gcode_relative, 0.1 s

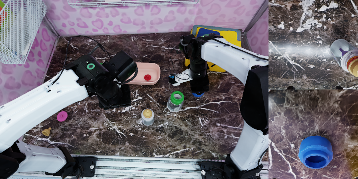R 341 -224 79, -1 -24 -97, 100 1 -2, 81. L 211 90 174, 11 -11 -99, 12 -99 12, 44. Camera -4 -8 699, 46 9 -88, 4 -100 -8

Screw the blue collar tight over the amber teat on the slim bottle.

T1 G91 G1 X0.2 Y-0.1 Z-0.4 A0.2 B0.0 C-0.2 S81.8
T2 G91 G1 X0.0 Y0.0 Z0.0 A0.0 B0.0 C0.0 S45.6
